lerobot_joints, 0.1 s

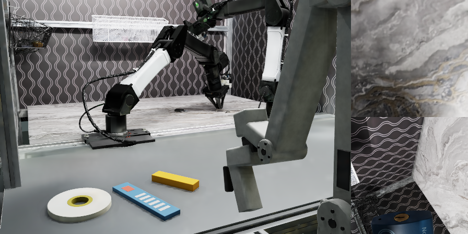R joints 24 86 81 -25 -12 96, 409 -87 299, 69 53 -49, -52 -11 -85, 39. L joints -64 146 127 -47 0 2, 260 -224 25, 18 -36 -92, -91 -42 -1, 18. Camera -944 541 271, 89 -41 -21, -42 -91 0
{"right_j1.pos": 23.8, "right_j2.pos": 86.4, "right_j3.pos": 81.5, "right_j4.pos": -24.9, "right_j5.pos": -11.8, "right_j6.pos": 96.2, "right_grip.pos": 41, "left_j1.pos": -64.1, "left_j2.pos": 145.5, "left_j3.pos": 127.1, "left_j4.pos": -47.3, "left_j5.pos": 0.2, "left_j6.pos": 2.0, "left_grip.pos": 19}

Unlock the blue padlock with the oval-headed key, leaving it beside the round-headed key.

{"right_j1.pos": 23.8, "right_j2.pos": 86.2, "right_j3.pos": 81.5, "right_j4.pos": -24.8, "right_j5.pos": -11.9, "right_j6.pos": 95.4, "right_grip.pos": 0, "left_j1.pos": -64.1, "left_j2.pos": 146.0, "left_j3.pos": 127.1, "left_j4.pos": -47.4, "left_j5.pos": 0.3, "left_j6.pos": 2.0, "left_grip.pos": 38}
